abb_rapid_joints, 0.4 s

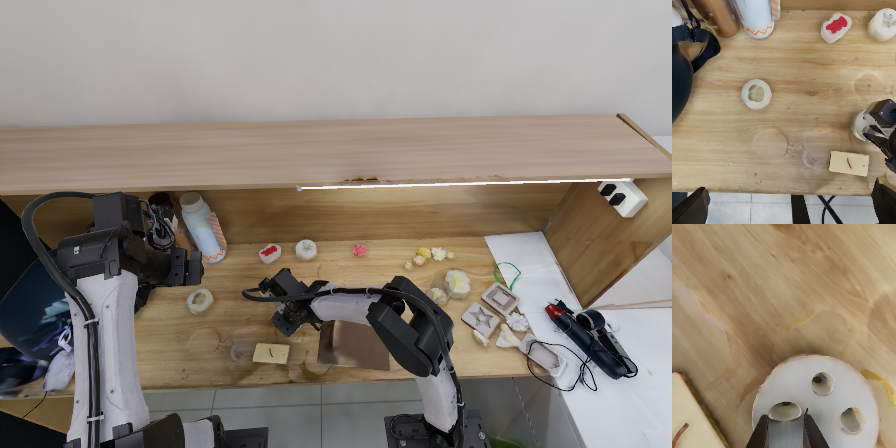R joints 49 113 72 -21 0 2, 300 107 47, 31 37 -88, 75 -67 -2, 18. L joints 13 77 100 -84 7 12, 274 291 327, 50 1 -86, 0 -100 -1, 92. Camera -127 -5 864, 69 -5 -72, -7 -100 0
T_ROB_R: MoveAbsJ [49.5,112.6,72.0,-21.2,0.3,1.5], vmax, fine, tool0;
T_ROB_R: g_MoveTo 17.9;
T_ROB_L: MoveAbsJ [13.1,76.6,99.8,-84.2,6.6,11.7], vmax, fine, tool0;
T_ROB_L: g_MoveTo 91.8;

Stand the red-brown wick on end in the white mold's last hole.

T_ROB_R: MoveAbsJ [50.1,109.1,75.4,-27.4,1.0,5.0], vmax, fine, tool0;
T_ROB_R: g_MoveTo 17.7;
